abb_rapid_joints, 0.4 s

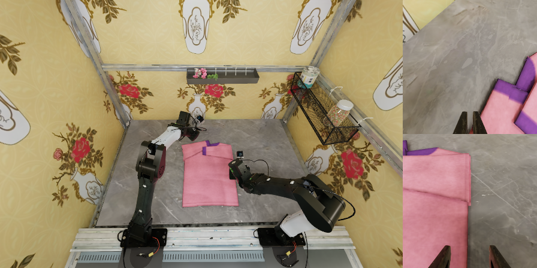R joints 40 87 35 4 30 28, 325 -144 55, 76 -1 -65, 0 -100 1, 40. L joints -19 133 109 -26 19 25, 552 74 82, 48 -48 -74, -74 -67 -5, 6. Camera -122 50 877, 64 0 -77, -1 -100 0
T_ROB_R: MoveAbsJ [40.3,87.3,35.5,3.7,29.6,28.1], vmax, fine, tool0;
T_ROB_R: g_MoveTo 39.8;
T_ROB_L: MoveAbsJ [-18.5,132.7,108.6,-26.3,18.8,24.7], vmax, fine, tool0;
T_ROB_L: g_MoveTo 6.4;

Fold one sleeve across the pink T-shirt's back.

T_ROB_R: g_MoveTo 39.7;
T_ROB_L: MoveAbsJ [-20.8,147.6,123.5,-27.9,24.2,30.8], vmax, fine, tool0;
T_ROB_L: g_MoveTo 0.0;
